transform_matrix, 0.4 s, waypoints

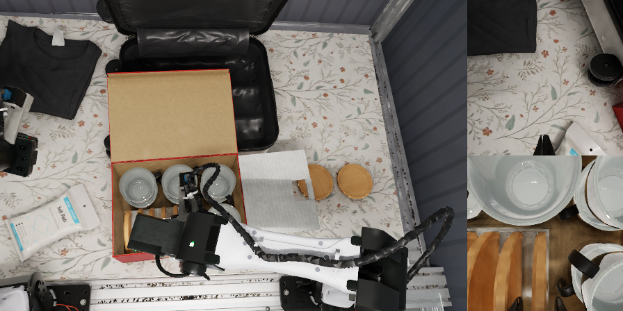R 139 0 117, 36 3 -93, 8 -100 0, 25. L 292 306 182, 54 -15 -83, -26 -97 1, 0. Camera 1 7 886, 35 -13 -93, -4 -99 12
right matrix: 0.929 0.084 0.359 0.139 0.077 -0.996 0.035 0.000 0.361 -0.005 -0.933 0.117; gripper: 0.025
left matrix: 0.800 -0.261 0.540 0.292 -0.213 -0.965 -0.151 0.306 0.560 0.006 -0.828 0.182; gripper: 0.000

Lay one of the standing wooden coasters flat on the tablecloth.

right matrix: 0.930 0.085 0.357 0.139 0.082 -0.996 0.024 -0.001 0.357 0.007 -0.934 0.114; gripper: 0.021
left matrix: 0.800 -0.261 0.541 0.292 -0.213 -0.965 -0.151 0.306 0.561 0.005 -0.827 0.182
